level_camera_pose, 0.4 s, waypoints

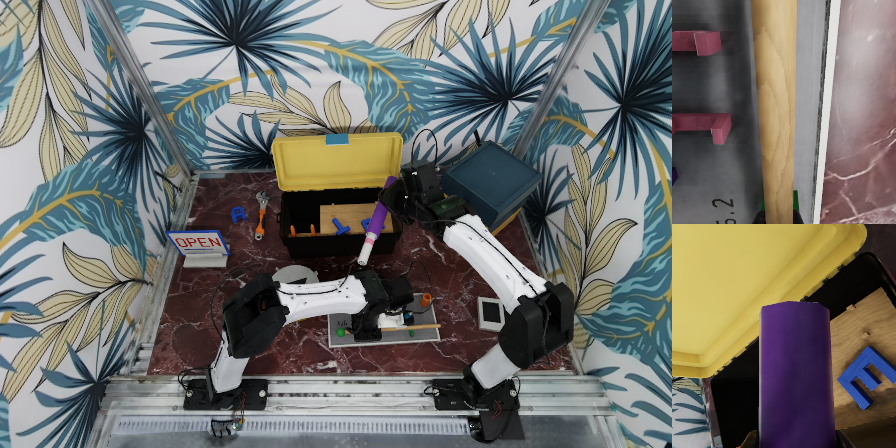R 112 717 560, -36 65 67, 68 68 -29, 34. L 52 922 290, -1 100 -1, 5 -1 -100, 9. Camera 974, -2 83 56, 100 2 0
R528679390464565567568568471034 L513731322499600499505499400009

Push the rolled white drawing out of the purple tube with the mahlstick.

R528680390464565567567568470023 L513730323499600500506500400000
